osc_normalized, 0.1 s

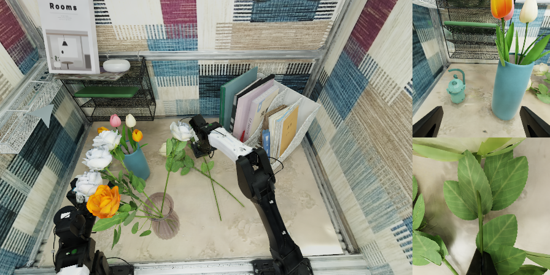R 479 -38 50, 30 13 -95, 38 -92 0, 5. L 265 324 197, 100 1 -10, 1 -100 1, 92. Camera -109 -34 886, 63 -3 -78, -4 -100 0

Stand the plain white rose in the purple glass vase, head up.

[-0.019, -0.003, 0.135, 0.071, -0.069, 0.002, 1.00, 0.000, 0.000, 0.000, 0.000, 0.000, 0.000, -1.00]
